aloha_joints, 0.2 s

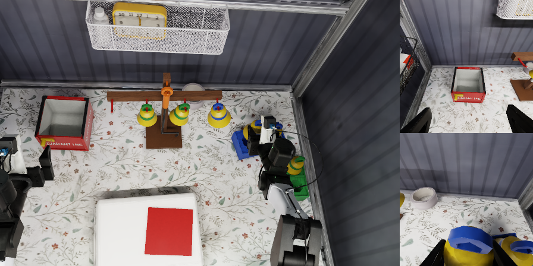R joints -10 101 54 26 -14 -7, 504 -350 163, 94 8 -34, 9 -100 2, 53. L joints -1 60 63 -24 -1 1, 357 305 337, 93 0 -35, 0 -100 0, 92. Camera 2 -2 1205, 42 -13 -90, -6 -99 12
[-0.011, 1.044, 1.102, -0.421, -0.021, 0.025, 1.00, -0.182, 1.754, 0.943, 0.460, -0.245, -0.116, 0.57]

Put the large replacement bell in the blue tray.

[-0.011, 1.044, 1.102, -0.421, -0.021, 0.025, 1.00, -0.175, 1.769, 0.928, 0.490, -0.235, -0.115, 0.12]
